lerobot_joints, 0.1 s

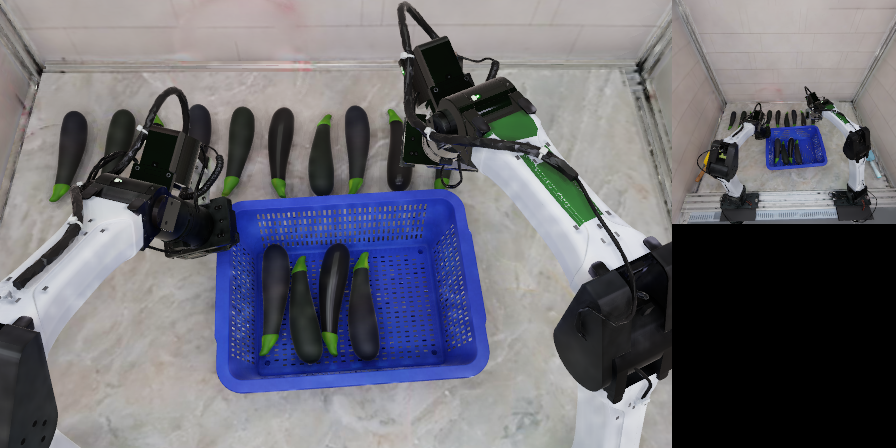R joints 24 119 111 -59 13 28, 463 -138 165, 43 -5 -90, 12 99 0, 58. L joints -14 98 68 -41 16 -23, 356 164 98, 23 -35 -91, -5 93 -37, 13. Camera 0 7 883, 43 0 -90, -1 -100 0
{"right_j1.pos": 23.9, "right_j2.pos": 119.0, "right_j3.pos": 110.9, "right_j4.pos": -59.3, "right_j5.pos": 12.5, "right_j6.pos": 27.9, "right_grip.pos": 63, "left_j1.pos": -14.0, "left_j2.pos": 98.2, "left_j3.pos": 68.5, "left_j4.pos": -41.0, "left_j5.pos": 16.2, "left_j6.pos": -23.5, "left_grip.pos": 14}

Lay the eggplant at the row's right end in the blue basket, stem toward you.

{"right_j1.pos": 17.0, "right_j2.pos": 133.4, "right_j3.pos": 130.6, "right_j4.pos": -64.2, "right_j5.pos": 8.5, "right_j6.pos": 20.4, "right_grip.pos": 66, "left_j1.pos": -14.0, "left_j2.pos": 98.2, "left_j3.pos": 68.5, "left_j4.pos": -41.0, "left_j5.pos": 16.2, "left_j6.pos": -23.5, "left_grip.pos": 7}
